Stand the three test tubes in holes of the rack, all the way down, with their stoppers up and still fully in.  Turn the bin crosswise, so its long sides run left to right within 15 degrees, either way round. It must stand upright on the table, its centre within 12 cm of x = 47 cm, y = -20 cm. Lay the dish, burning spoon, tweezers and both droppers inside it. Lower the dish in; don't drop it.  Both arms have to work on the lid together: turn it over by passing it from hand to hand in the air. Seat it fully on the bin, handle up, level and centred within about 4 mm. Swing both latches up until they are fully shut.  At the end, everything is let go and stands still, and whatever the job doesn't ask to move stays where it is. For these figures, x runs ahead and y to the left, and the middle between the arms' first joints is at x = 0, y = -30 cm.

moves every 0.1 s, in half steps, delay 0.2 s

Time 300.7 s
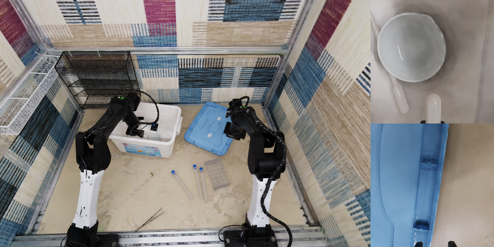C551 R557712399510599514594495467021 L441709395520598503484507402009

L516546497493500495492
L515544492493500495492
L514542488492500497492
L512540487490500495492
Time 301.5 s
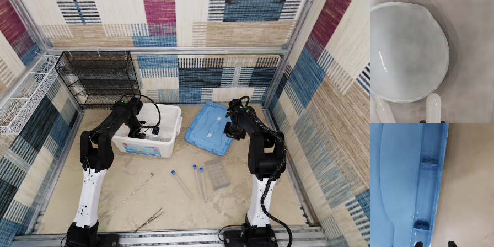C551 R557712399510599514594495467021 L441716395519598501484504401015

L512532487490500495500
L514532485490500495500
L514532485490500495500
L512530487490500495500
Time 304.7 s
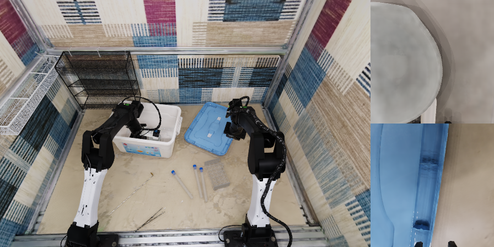C551 R557712399510599514594495467021 L441721394521598497484501401019

L500394503506500498500
L503366500516500494500
L501360489522500492500
L501340486533500490507
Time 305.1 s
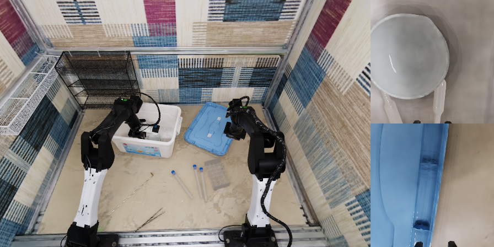C551 R557712399510599514594495467021 L442712396522598501484505401019

L505316493545500487507
L509318495549498486507
L512334495546496486500
L517378464528490489500
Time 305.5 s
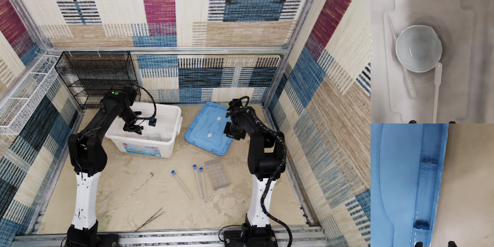C551 R557712399510599514594495467021 L442691393526596513484517403026

L521410442513484494500
L523446405493478498500
L522464382483472502500
L514476363474466507500
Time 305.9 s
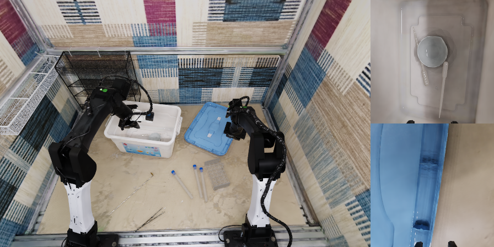C551 R557712399510599514594495467021 L445675386530592524488529405028

L508482357470462508500
L502490360471460509500
L501502361474458510500
L499522368481456509500
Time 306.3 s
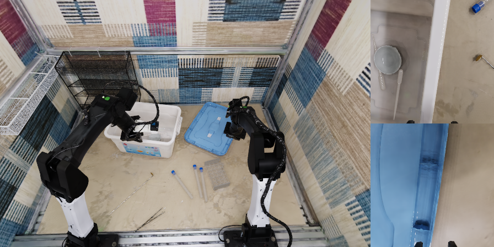C551 R557712399510599514594495467021 L451673364527596512499513401028

L500534375487456506500
L502550390497456505500
L505558405507456502500
L509568416511456501500
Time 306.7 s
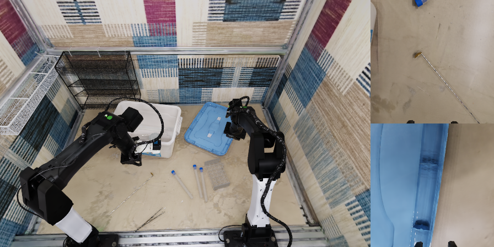C551 R557712399510599514594495467021 L453678338521598500515497401028

L512570423516454500500
L518570429517454498506
L519572430519452497506
L519568436517452496500
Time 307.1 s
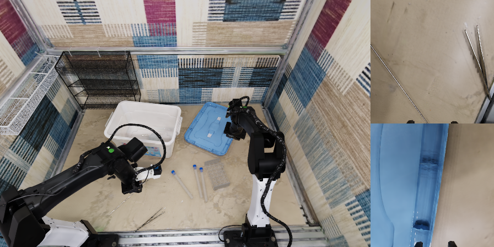C551 R557712399510599514594495467021 L453692317517599500529495404029

L520564440519450494500
L520552456518454493500
L521542469516456491500
L519526489516462491500
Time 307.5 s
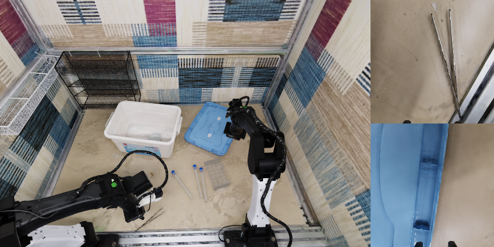C551 R557712399510599514594495467021 L455705300514599503542497409034

L519518497516468491500
L517506507515476492500
L512502514513482494500
L509496519513486494500
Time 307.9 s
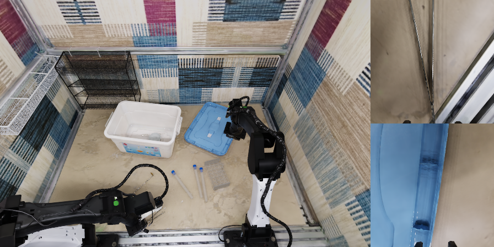C551 R557712399510599514594495467021 L457711293514599507553498415034

L506496519512490495500
L503496519511494498500
L503494519511496498500
L503494519511496498500
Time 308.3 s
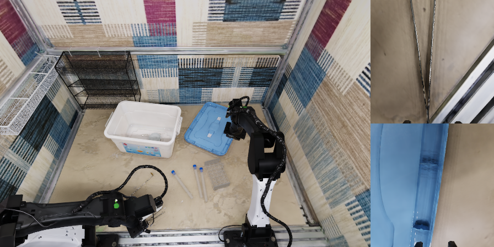C551 R557712399510599514594495467021 L458712293515599508557498418034

L503494519511496498500
L503494519511496498500
L503494519511496498500
L503496519511496498500
L503496516510496496500
L504496510507498496500
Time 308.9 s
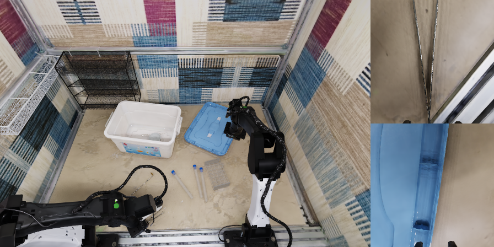C551 R557712399510599514594495467021 L458712293515598509558499418034

L502496509
L501498507
L501498504
L501498504
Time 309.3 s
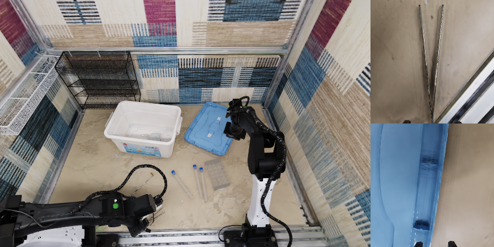C551 R557712399510599514594495467021 L458711294516598512559500419034

L501498504
L500498506
L500498506
L501500504
L501500504
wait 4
L501506504
L504512505
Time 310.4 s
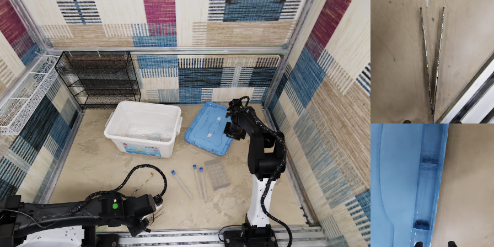C551 R557712399510599514594495467021 L458711295516598512559501419034

L504512505
L507514505
L507516505
L507516505
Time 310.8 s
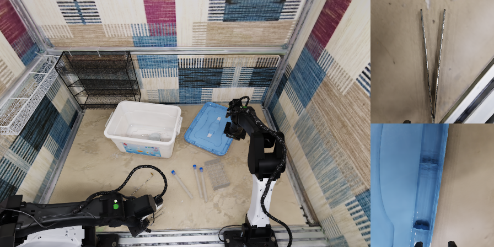C551 R557712399510599514594495467021 L459712295517598513559501419034

L505518506
L505518506501498502500
L507518505
L505518506
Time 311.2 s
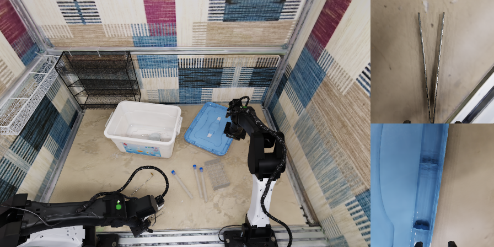C551 R557712399510599514594495467021 L459714295517598513559501419034

L505518506
L505518506
L504518505
L505518506
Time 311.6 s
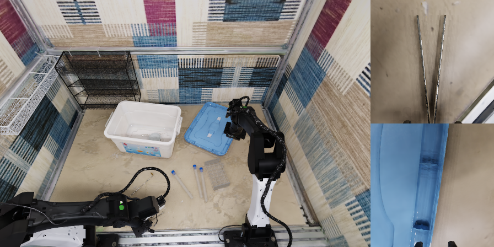C551 R557712399510599514594495467021 L460717296516598514559502419034

L504518505
L504518505
L502520506
L502518506
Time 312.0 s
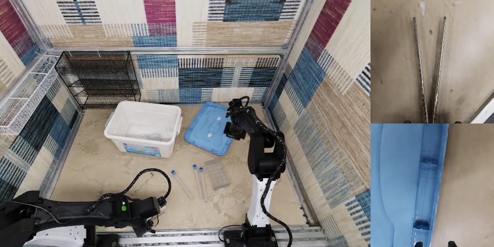C551 R557712399510599514594495467021 L461720296516598514559502419034

L502520506
L504518507
L504518507
L500500500
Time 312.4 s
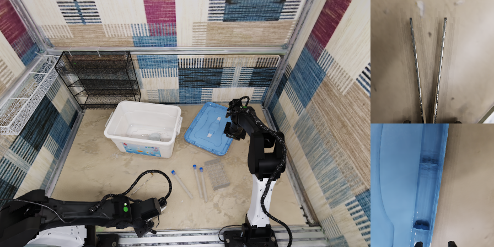C551 R557712399510599514594495467021 L461722296516598514559502419034

hold
hold
hold
L497502500498500501478
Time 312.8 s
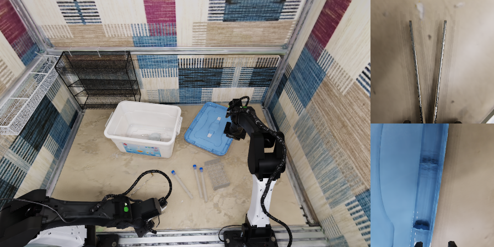C551 R557712399510599514594495467021 L461722296516598514559502419034

L497502500498500501478
L497502500500500500476
L499502498500500500487
hold
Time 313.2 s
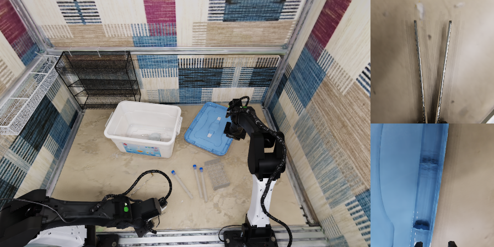C551 R557712399510599514594495467021 L461722296516598514559502419008

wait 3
L497486500
L496472498498500501498
L490448504
L487426509
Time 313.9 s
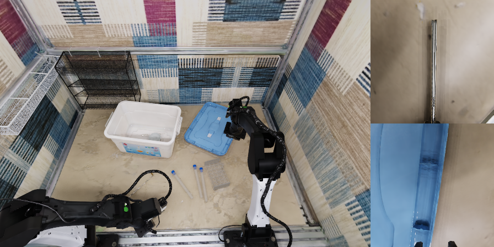C551 R557712399510599514594495467021 L461722296516598514559502419002

L488426513
L484438512
L481462503495504507498
L486474499495504507498
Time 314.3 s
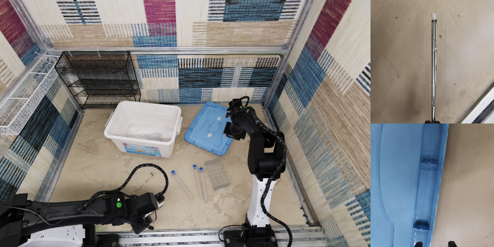C551 R557712399510599514594495467021 L460713298518597515561501421002

L495480497497504503498
L502482499
L506484500
L508484501
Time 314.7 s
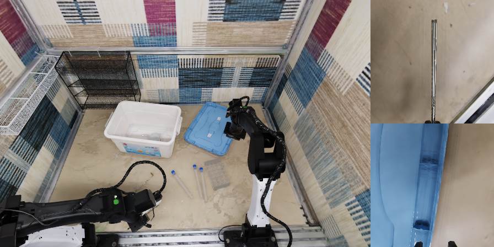C551 R557712399510599514594495467021 L457711298514598514561503421002

L508484501497504497498
L508484501
L508484501497504497498
L511484501499504496498
L511484501499504496498
L511486501
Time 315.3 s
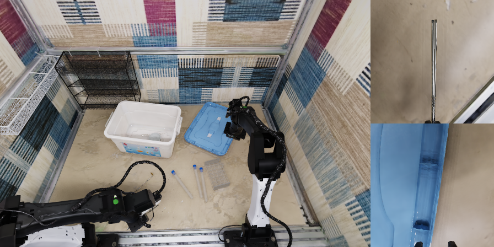C551 R557712399510599514594495467021 L456711298513598514561503421002

L507488499
L507490499
L507490499
L508488501
L507488499
L507488499
L510490499
L510490499
L510490499
L510490499
L510490499
L507490499
L504494499
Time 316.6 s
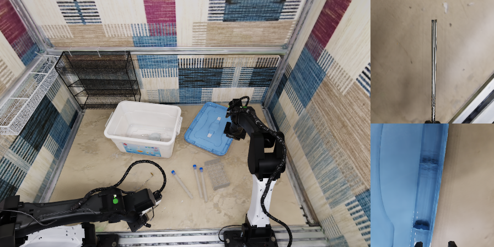C551 R557712399510599514594495467021 L457710298514598514560503420002

hold
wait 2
L499482498
L499466498
L495436507500504500498
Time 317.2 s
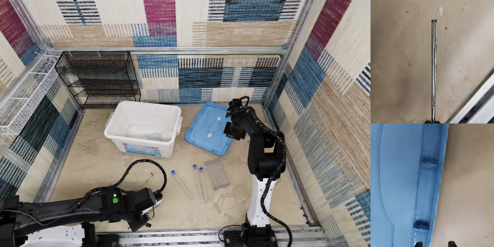C551 R557712399510599514594495467021 L458709298515598513560502420002

L488414513501506502498
L477414549505516506498
L469424577509524511498
L462438602512534516498
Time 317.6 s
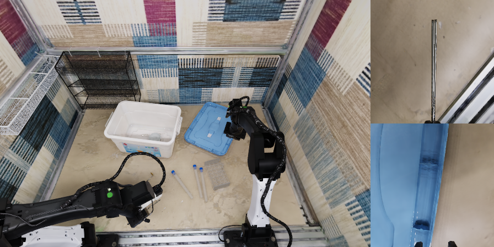C551 R557712399510599514594495467021 L459698301519597515559501419002

L466446607513546521498
L471448613514552519498
L477446613514556517498
L479446616515556514498
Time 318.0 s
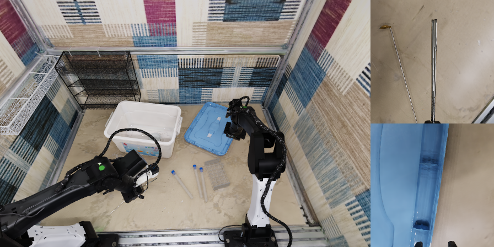C551 R557712399510599514594495467021 L454685320516596521552510415002

L482448616515556514498
L482456619515554511498
L480464621514552509498
L479478625512550508498
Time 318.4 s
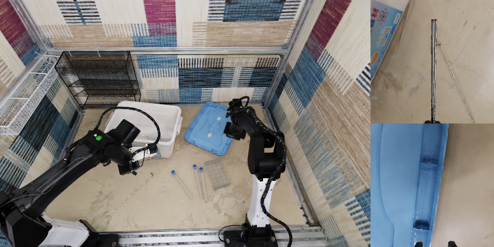C551 R557712399510599514594495467021 L449675341515595527532521408002

L480488629514548507498
L483496632514546504498
L482500635514544501498
L483502639516542500498
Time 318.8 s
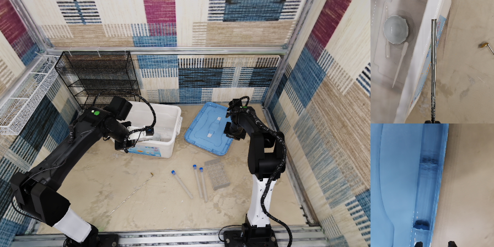C551 R557712399510599514594495467021 L444670363516594531513529405002

L484504636514542498498
L487526622511538498498
L490546607509534498498
L496586581503526497498
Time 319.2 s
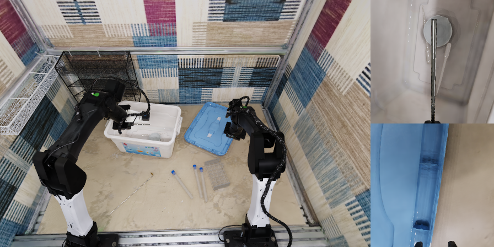C551 R557712399510599514594495467021 L438670386521591536497538407002

L501608571505520496498
L503628564505512496498
L503642564506508495498
L501650568506504495498
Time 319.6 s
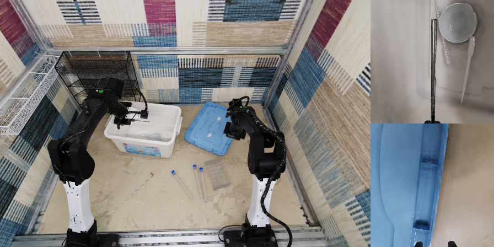C551 R557712399510599514594495467021 L435682398523591534487538408002

L499650572508504493498
L503630567508502493498
L506614559508502493498
L511584543508502493498
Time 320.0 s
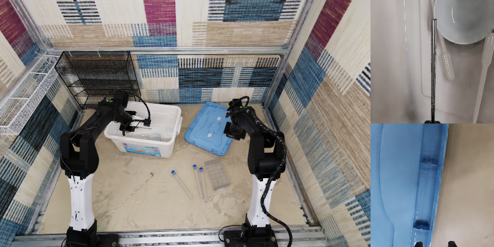C551 R557712399510599514594495467021 L433705406524592533485537408002

L518564532508502493498
L517544522505502493498
L516536515503502495498
L515530508500502494498
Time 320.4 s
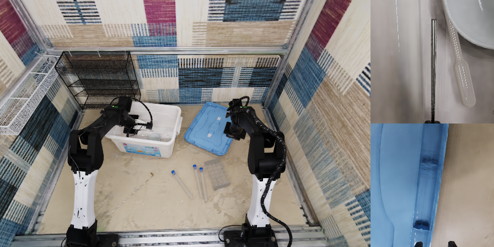C551 R557712399510599514594495467021 L433716412524591535485539409002

L514526504500502494498
L514520504500502494522
L514520504500502494522
L513520499498502494516
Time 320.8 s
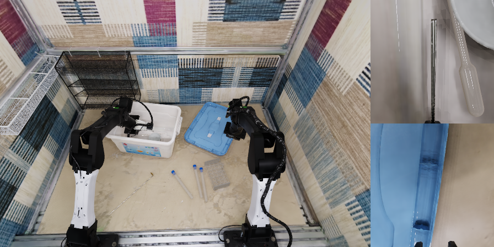C551 R557712399510599514594495467021 L433718413524590536485540410005

L511520501498502494500
L513520499
L513520499
L513520499
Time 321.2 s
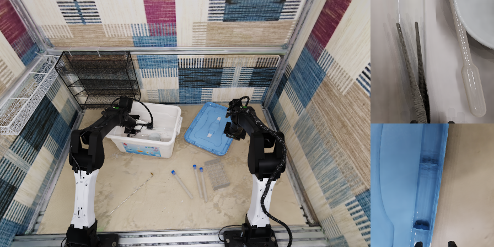C551 R557712399510599514594495467021 L433718414524590536485540410023

L513520499
L513520499
L511518501
L507510502
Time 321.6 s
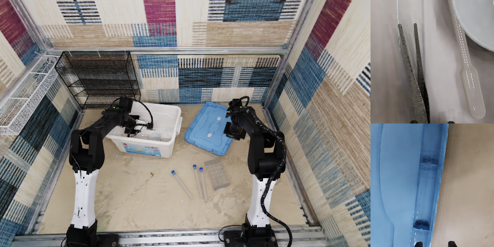C551 R557712399510599514594495467021 L434719413525590536485540410023

L503504503
hold
hold
hold
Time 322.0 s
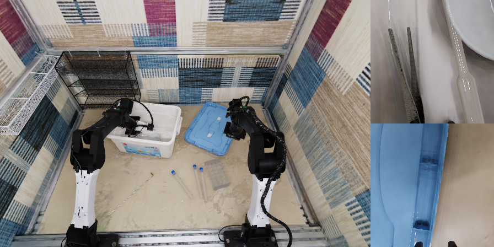C551 R557712399510599514594495467021 L434721413526590535485539409023

hold
L501484502
L500470500
L499436493
L498408486
L499378466
L502350453
L504326438
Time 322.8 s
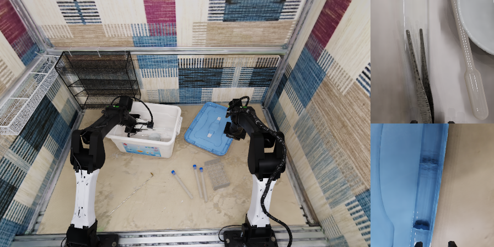C551 R557712399510599514594495467021 L435716414527590534485539409023

L507314432
L510322423503498500505
L510338414500496500505
L506370397493490501500
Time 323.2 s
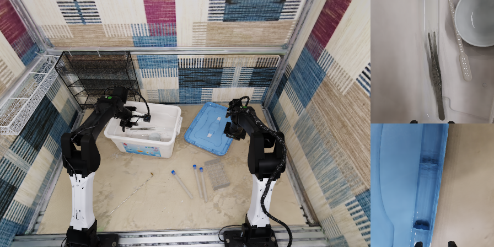C551 R557712399510599514594495467021 L435695408527589536485541410024

L499394384490484501500
L495428364486476502500
L489456348483468504500
L484480342481460506500
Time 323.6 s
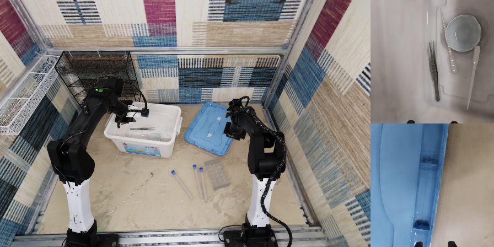C551 R557712399510599514594495467021 L438676396528589536487541410028

L482488346484456506500
L480496353486454505500
L480502358487452503500
L479522370486448502500
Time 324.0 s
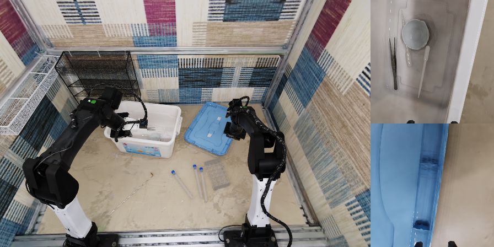C551 R557712399510599514594495467021 L438673371523593530500531405028

L479542378484446500500
L480570395483442499500
L482586409485440498500
L485600422486438496505
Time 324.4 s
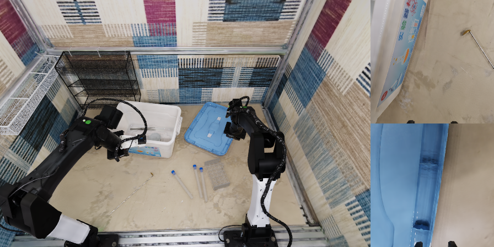C551 R557712399510599514594495467021 L438677350518595525520521404028

L489604430489436494505
L491598438492438494500
L494592447495440494500
L494574460498448494500
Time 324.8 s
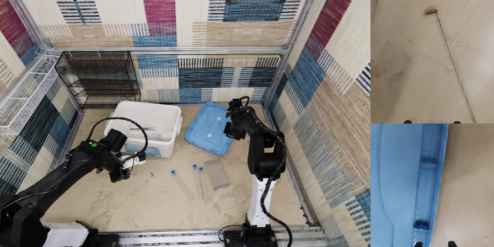C551 R557712399510599514594495467021 L438695334514598516545508411032

L494562468499454496500
L494544481502464496500
L495532486503472497500
L495520491504480499500
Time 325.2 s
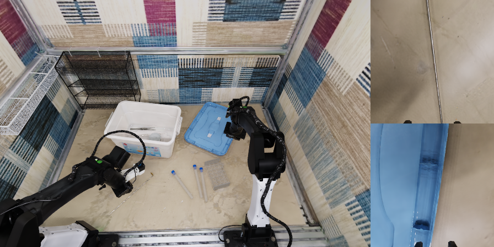C551 R557712399510599514594495467021 L438708326514598513564501423032

L496512493504486499500
L493504495504492502500
L492502494503494503500
L491502492
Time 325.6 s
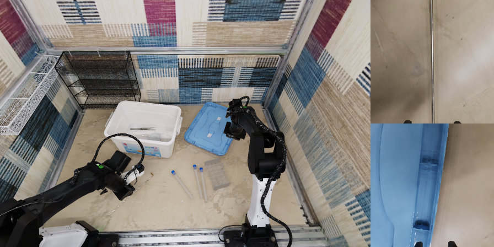C551 R557712399510599514594495467021 L439711325514598514571500429032

L489502491
L489502491
L489502491
L489502491
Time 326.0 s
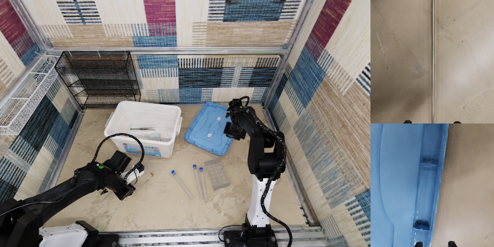C551 R557712399510599514594495467021 L439711325515598515571500430032

L489502491
L491502492
L490504495
L492504497
L492504497
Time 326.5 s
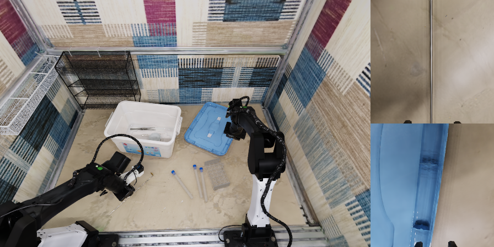C551 R557712399510599514594495467021 L439711324515598515572500430032

L493502498
L493502498
L495502497
L495502497
L495502497
L496502498
L496500498
L496500498
L496502498
L496502498
L496502498
L496500498
L496500498
L497506500
L497512500
L498514501
L500516503
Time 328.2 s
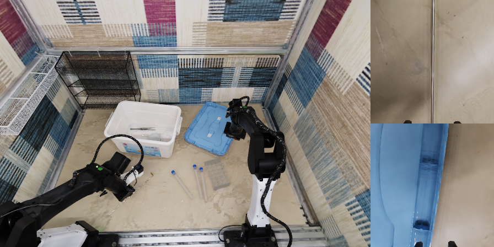C551 R557712399510599514594495467021 L438711324514598515572501431032

L501518507
L501518507
L501520507
L501520507
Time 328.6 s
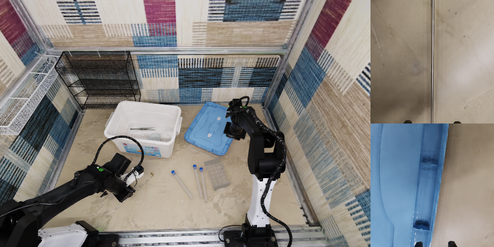C551 R557712399510599514594495467021 L438713324514598515572501431032

L501520507
L501520507
L501520507
L501520507
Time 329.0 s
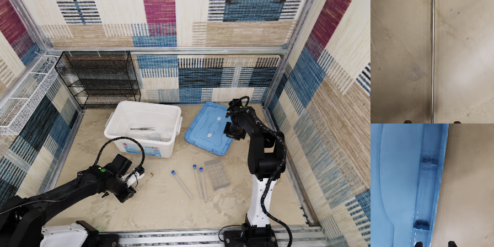C551 R557712399510599514594495467021 L439716324514598515572501431032

L502520506
L504520507
L504518507
L502520506
